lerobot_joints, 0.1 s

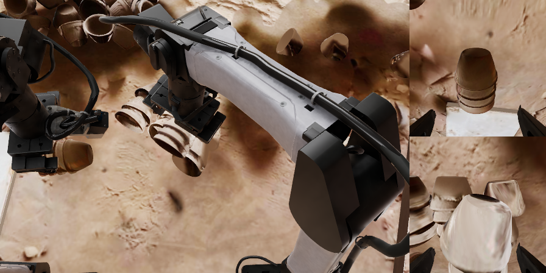R joints 36 107 89 -72 0 71, 286 -25 108, 1 2 -100, -58 -82 -2, 90. L joints -4 86 66 -71 0 81, 248 214 106, -1 1 -100, -100 -9 1, 91. Camera 7 -12 681, 40 -8 -91, -5 -100 7
{"right_j1.pos": 35.5, "right_j2.pos": 106.5, "right_j3.pos": 89.0, "right_j4.pos": -71.6, "right_j5.pos": -0.1, "right_j6.pos": 70.8, "right_grip.pos": 98, "left_j1.pos": -4.2, "left_j2.pos": 86.1, "left_j3.pos": 65.5, "left_j4.pos": -70.7, "left_j5.pos": 0.1, "left_j6.pos": 81.0, "left_grip.pos": 99}

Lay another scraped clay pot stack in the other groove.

{"right_j1.pos": 35.5, "right_j2.pos": 107.7, "right_j3.pos": 88.0, "right_j4.pos": -71.8, "right_j5.pos": -1.1, "right_j6.pos": 70.3, "right_grip.pos": 99, "left_j1.pos": -4.2, "left_j2.pos": 86.1, "left_j3.pos": 65.5, "left_j4.pos": -70.7, "left_j5.pos": 0.1, "left_j6.pos": 81.0, "left_grip.pos": 100}
